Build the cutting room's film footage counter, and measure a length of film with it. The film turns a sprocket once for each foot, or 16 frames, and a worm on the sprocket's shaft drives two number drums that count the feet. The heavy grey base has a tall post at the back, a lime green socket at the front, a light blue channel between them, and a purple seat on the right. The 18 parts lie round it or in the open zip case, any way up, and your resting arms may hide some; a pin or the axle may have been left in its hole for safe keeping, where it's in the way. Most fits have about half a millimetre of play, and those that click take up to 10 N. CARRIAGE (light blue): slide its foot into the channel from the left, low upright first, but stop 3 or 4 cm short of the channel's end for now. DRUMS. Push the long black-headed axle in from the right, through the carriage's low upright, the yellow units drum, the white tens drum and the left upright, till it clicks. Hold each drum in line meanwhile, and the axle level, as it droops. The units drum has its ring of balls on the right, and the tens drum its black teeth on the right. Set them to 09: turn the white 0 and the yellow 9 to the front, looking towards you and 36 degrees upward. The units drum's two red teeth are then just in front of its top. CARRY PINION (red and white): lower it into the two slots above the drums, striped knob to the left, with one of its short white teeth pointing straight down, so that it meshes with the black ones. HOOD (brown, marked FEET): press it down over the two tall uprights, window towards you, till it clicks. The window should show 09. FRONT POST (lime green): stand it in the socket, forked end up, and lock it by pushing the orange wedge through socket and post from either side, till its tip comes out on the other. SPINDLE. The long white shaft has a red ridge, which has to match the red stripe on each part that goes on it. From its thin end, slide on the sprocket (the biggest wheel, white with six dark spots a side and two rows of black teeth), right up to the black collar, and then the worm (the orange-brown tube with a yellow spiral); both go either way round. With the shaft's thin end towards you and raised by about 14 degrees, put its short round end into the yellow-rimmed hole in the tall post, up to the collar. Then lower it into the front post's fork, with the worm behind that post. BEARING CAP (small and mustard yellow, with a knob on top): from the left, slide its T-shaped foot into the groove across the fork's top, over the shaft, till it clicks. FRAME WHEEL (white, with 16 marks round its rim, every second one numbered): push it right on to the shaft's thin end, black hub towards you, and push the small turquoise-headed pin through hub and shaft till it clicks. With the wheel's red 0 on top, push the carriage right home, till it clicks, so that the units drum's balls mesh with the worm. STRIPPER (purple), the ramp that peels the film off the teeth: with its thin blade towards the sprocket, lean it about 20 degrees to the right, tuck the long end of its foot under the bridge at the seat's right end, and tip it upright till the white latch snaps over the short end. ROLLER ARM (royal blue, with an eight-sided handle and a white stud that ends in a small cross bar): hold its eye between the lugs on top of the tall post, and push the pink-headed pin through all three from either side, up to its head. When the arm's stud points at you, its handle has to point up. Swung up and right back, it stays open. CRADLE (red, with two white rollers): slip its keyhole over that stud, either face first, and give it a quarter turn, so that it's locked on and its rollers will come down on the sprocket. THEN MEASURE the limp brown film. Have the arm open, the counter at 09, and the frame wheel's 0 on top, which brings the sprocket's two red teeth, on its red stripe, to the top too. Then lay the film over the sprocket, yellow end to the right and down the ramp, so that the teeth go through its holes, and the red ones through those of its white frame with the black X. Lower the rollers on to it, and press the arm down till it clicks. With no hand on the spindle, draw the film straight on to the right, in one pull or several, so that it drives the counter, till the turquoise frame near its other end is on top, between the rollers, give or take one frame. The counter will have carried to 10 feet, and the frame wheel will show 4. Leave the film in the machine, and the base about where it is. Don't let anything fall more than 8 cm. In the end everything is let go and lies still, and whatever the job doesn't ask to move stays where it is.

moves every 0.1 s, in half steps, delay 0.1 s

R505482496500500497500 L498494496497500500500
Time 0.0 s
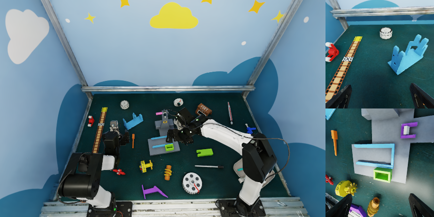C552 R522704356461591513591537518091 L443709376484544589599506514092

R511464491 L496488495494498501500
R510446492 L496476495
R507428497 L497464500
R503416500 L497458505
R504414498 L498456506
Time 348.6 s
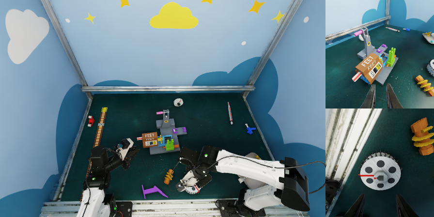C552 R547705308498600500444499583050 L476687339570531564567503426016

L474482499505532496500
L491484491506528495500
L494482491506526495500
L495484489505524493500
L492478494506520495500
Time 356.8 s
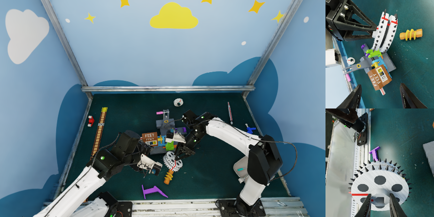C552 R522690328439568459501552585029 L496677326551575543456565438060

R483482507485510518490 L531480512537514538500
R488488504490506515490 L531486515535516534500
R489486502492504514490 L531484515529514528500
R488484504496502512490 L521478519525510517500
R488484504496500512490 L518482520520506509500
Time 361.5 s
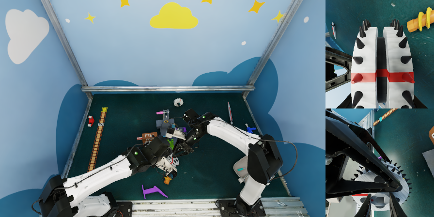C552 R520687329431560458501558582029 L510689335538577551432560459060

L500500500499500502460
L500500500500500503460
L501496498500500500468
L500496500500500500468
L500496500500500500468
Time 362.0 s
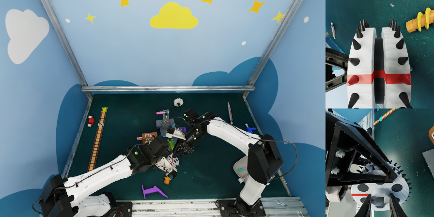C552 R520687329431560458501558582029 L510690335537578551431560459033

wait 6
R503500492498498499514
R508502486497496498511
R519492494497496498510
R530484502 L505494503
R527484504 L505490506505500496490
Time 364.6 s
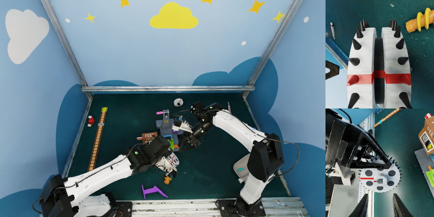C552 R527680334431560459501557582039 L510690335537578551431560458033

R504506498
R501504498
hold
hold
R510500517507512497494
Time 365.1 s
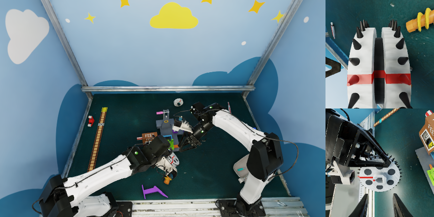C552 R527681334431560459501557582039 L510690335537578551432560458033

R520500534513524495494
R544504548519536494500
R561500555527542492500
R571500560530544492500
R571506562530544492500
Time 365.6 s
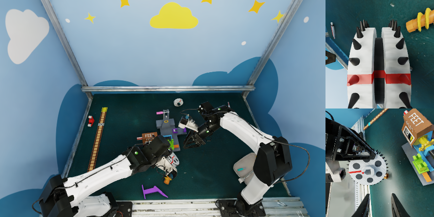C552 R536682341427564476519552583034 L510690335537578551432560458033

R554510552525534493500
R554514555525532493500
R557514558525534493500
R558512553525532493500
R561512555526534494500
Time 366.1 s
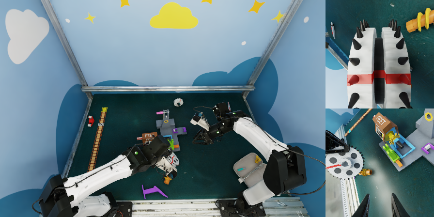C552 R549687349428569498540544581034 L510690335537578551432560458033

R563512559527534492500
R562512558526532494500
R564512562527534492500
R566512563529534491500
R565510560527534492500
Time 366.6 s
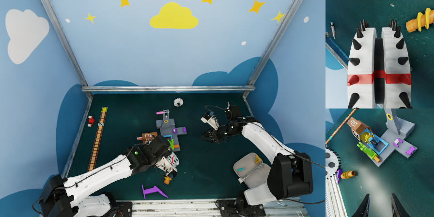C552 R561693357432571518556535575034 L510690335537578551432560458033

R568510563529536491500
R572510565529536491500
R567508562529534491500
R570506564529536491500
R574508565529538491500
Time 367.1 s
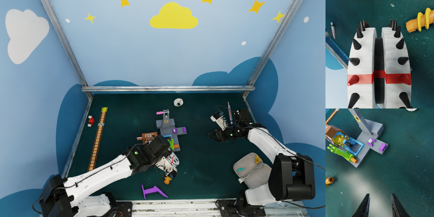C552 R574699365441572537572527564034 L510690335537578551432560458033

R565502558529534491500
R567504562529534491500
R572504565529536491500
R562500558526530491500
R566508559524534490500
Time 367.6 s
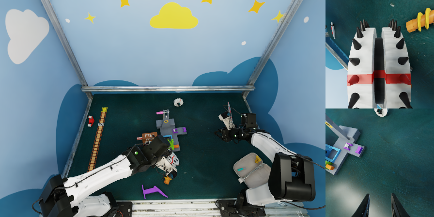C552 R586703373452569554584518551034 L510690335537578551432560458033

R569512561524536490500
R556508549520530492500
R562508551523532492500
R567506554526534491500
R575512557526540491500
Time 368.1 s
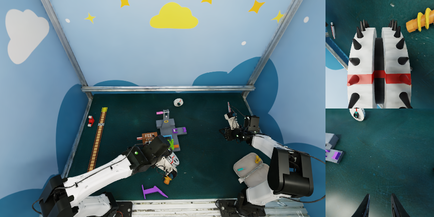C552 R596708379464567565592512538034 L510690335537578551432560458033

R577514557524542490500
R571506555527540490500
R570500554527538490500
R566496549527536490500
R563492547526534491500
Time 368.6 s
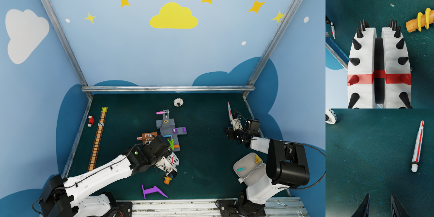C552 R607716385481565574598507520034 L510690335537578551432560458033

R556488542526532491500
R553488540524532490500
R548488536523532492500
R545486534523532492500
R540484530523530492500
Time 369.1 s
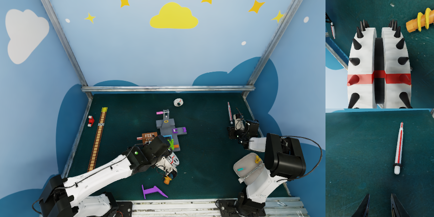C552 R614720390494561579600503506034 L510690335537578551432560458033

R536482528523528492500
R532480525522524493500
R527480521521524495500
R523480519521524495500
R516484516518522495500
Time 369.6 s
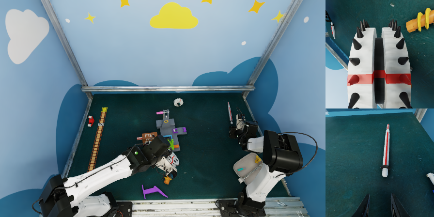C552 R619722392504558582600500494034 L510689335537578551432560458033

R505486513516518494500
R504482512515514496500
R505478511515512496500
R508476510515510496500
R506476512514508498500
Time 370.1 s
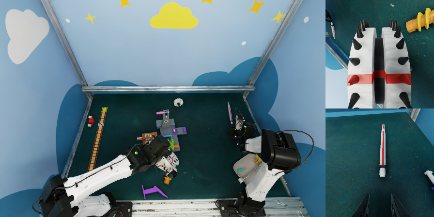C552 R619723393509556582599499490034 L510690335537578551432560458033

R505478511514508498500
R503478510514508498500
R503480510511506498500
R503484510508504499500
R504486508507502497500
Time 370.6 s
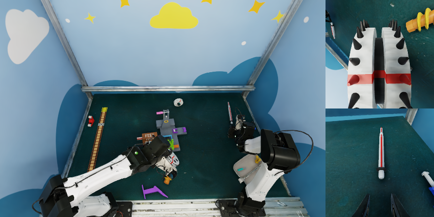C552 R619721393512553584599499487034 L510690335537578551432560458033

R502490504
R500496503
hold
hold
hold
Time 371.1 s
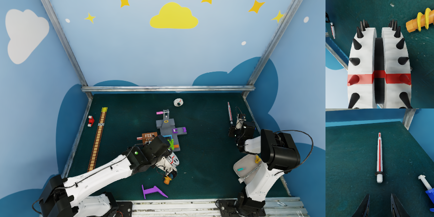C552 R620720394513551585599498486034 L510690335537578551432560458033

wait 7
R500510514
R503516527
R505516538
R507502542504500501500
R506490536
R504490530
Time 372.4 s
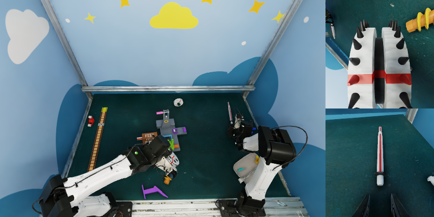C552 R620725398512554583599499486034 L510690335537578551432560458033

R503492527
R505494528
R505494531
R505492531
R504490525
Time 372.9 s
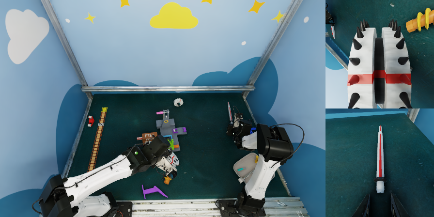C552 R620727401512554584599499486034 L510690335537578551432560458033

R503490520
R502490514
R502490514
R502490511
R502490511
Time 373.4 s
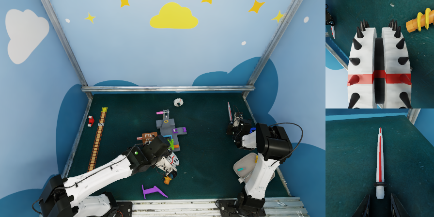C552 R621727402512553584599499486034 L510690335537578551432560458033

R500490510
R501492508
R501494506
hold
hold
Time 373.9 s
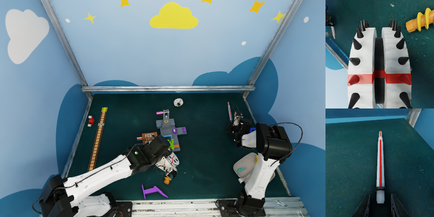C552 R621726403512552585599499487034 L510690335537578551432560458033

hold
R500498500499500502466
R500498500499500502466
R501500498499500502487
R501500498500500500489
R501500498498500499489
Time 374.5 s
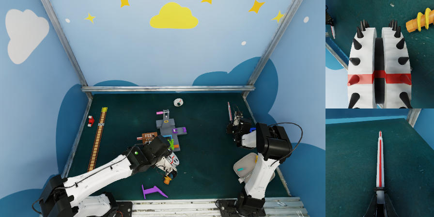C552 R621726403512552585599499486011 L510690335537578551432560458033

R501500498498500499489
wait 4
R500486497 L489492509499500492490
R499472494494498501490 L478484521498500482490
R499442502504496498490 L456458542500492473490
R500416510515494496490 L445438554501486467490
R484398501529488491490 L450414558503484461490
R468390490538484488490 L460394557504484459490
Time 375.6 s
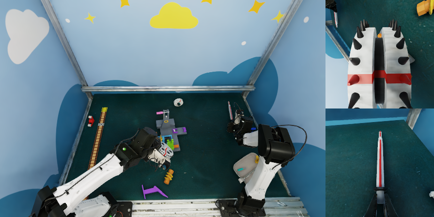C552 R620719403511551585599498488011 L498682344540572556446568451033

R447384465542480486490 L472372556507484456490
R430378453546478486490 L478362553505484455490
R415370450548476485490 L481364545503482453490
R412364451549476486490 L480368542501480454490
R415366447549478486490 L484376540499480456490
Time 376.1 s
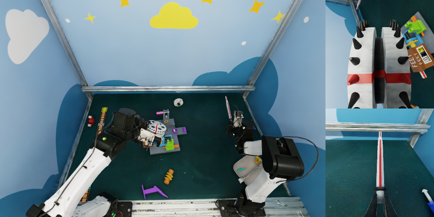C552 R608704392503535593600493499011 L490654356546555570474583451033

R417372444549482486490 L484378543498478454490
R418380440546484486490 L487376542498476454490
R422382438545486485490 L487372542499474453490
R426382435546488486490 L492368539500472451490
R428382435545490488490 L493368537503470451490
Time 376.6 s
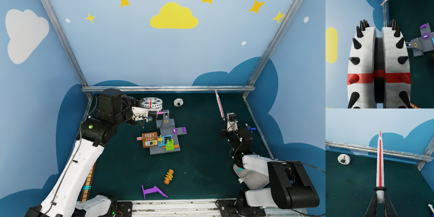C552 R588684381489513599598484513011 L486627365546540580505588453033

R430388436542490488490 L495372535503468451490
R433392436542492488490 L494378533505464452490
R434400434541492487490 L504384525507464451490
R434408431538492488490 L518388515512464452490
R445414439536494491490 L529416504510472458490
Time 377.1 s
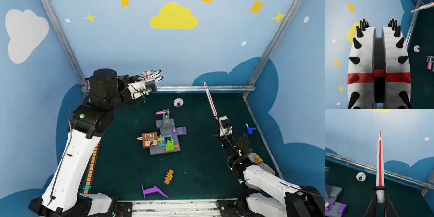C552 R569665368475490596594472521012 L487602369538522590537585464033

R456420444535496493490 L531442497508478464490
R465426453533498494490 L531460495506482470490
R477434464528500498490 L523464502507484476490
R473426462532498500490 L524468500509488480490
R469416456533496501490 L524472500511490481490
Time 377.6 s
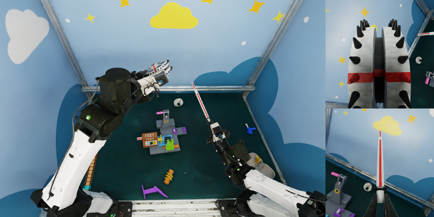C552 R558657360467481592589462524012 L495596365534517592550580467033

R458404448537490504490 L531478495510494482490
R471408458534494507490 L527482497509496484490
R472406456536492508490 L520492499506496487490
R474412457534492507490 L514496500506496487490
R469416456533490506490 L513498499507498490490
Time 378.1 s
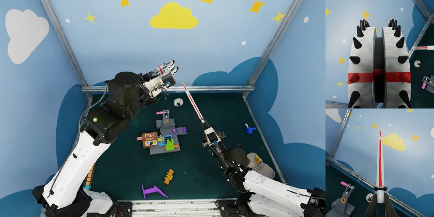C552 R548647352457469585585455527012 L500598363534516593552579468033

R473424462530490506490 L511494498507498490490
R480436469524492507490 L510484497508498489490
R485444472521492508490 L506478499508498489490
R487448474521492508490 L503478500508498489490
R487450476521492508490 L502478501508498489490
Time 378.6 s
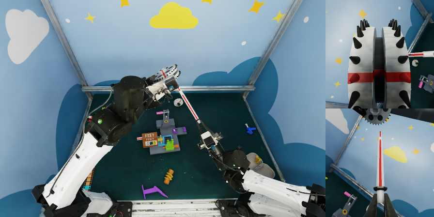C552 R543641348452462579583452527012 L502600362534517593552579467033

R487452476519492508490 L502478501508500489490
R490452476519490508490 L502478501508500489490
R493450475519490508490 L503478502508500489490
R495454479518492510490 L503480502507500490490
R499460484517494507490 L502484501507500493490
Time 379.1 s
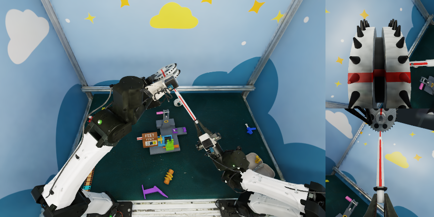C552 R540639346448459575581449528012 L502598363534514593554578469033

R500466490517496507490 L502492501
R502468490515496506490
R504468491514496508490
R508466489513498509490
R510466492510498510490
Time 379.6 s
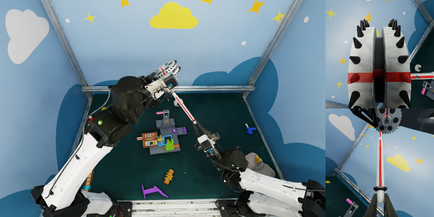C552 R538639345446458573580447529012 L502597363534510593556577471033

R510470492510500510490
R510470492509500509490
R509472494509500509490
R508480496505500506490
R505486496504500505490
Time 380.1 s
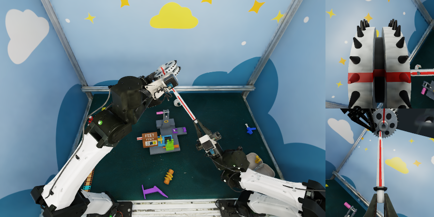C552 R539635344447453571582449527012 L502597363534510593556577471033

R503494500
hold
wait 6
L501500498
L502500497501500498490
L504504498
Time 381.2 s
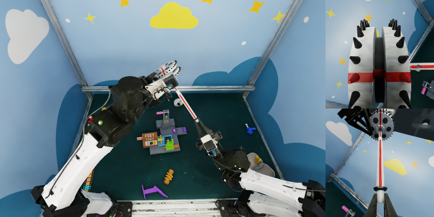C552 R540634344448452570582450526012 L502597363534511593556578471033

L504508498500502500490
hold
L500490497
L498488496
L500488497
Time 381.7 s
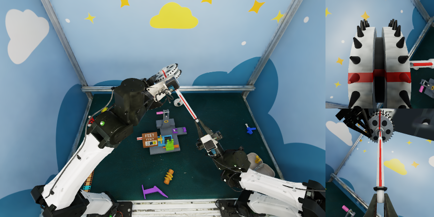C552 R539634344448452571582450527012 L503600363534513593555578469033

L500490497
L501492498
L500496500
hold
hold
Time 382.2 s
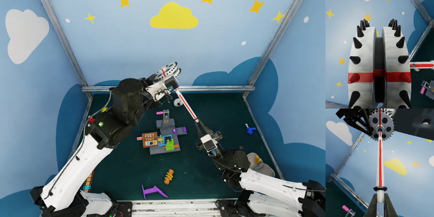C552 R539635344448452571582450527012 L502598362535510593556578471033

hold
hold
L502502501501498498490
L502504501
L504508498
L505506496
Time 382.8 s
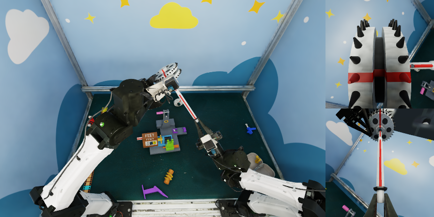C552 R539635344448452571582450527012 L503599362535510593556578470033

L506506495
L505504496
L503506495
L502506497
L502506497
